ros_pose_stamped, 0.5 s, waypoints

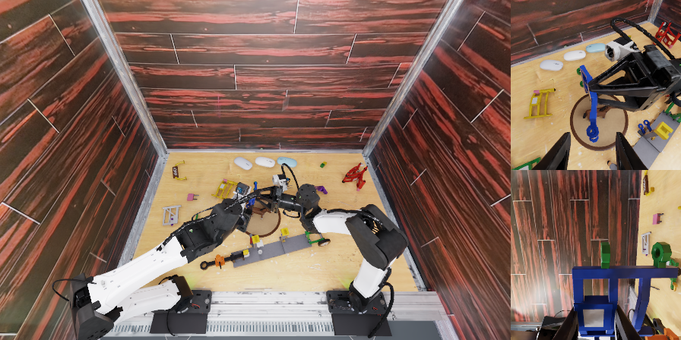R 316 42 218, 24 97 2, -1 2 -100, 35. L 247 85 261, 76 -39 -51, -47 -88 -2, 40. Camera -114 51 911, 62 0 -78, 0 -100 0
right_pose: {position: {x: 0.3162, y: 0.0424, z: 0.2180}, orientation: {x: -0.694, y: 0.091, z: -0.079, w: 0.710}}
right_gripper: {position: 0.0346}
left_pose: {position: {x: 0.2474, y: 0.0854, z: 0.2609}, orientation: {x: 0.843, y: -0.216, z: 0.481, w: 0.110}}
left_gripper: {position: 0.0402}

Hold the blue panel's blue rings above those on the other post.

right_pose: {position: {x: 0.3162, y: 0.0424, z: 0.2180}, orientation: {x: -0.694, y: 0.089, z: -0.081, w: 0.710}}
right_gripper: {position: 0.0207}
left_pose: {position: {x: 0.2545, y: 0.0831, z: 0.2561}, orientation: {x: 0.843, y: -0.217, z: 0.480, w: 0.109}}
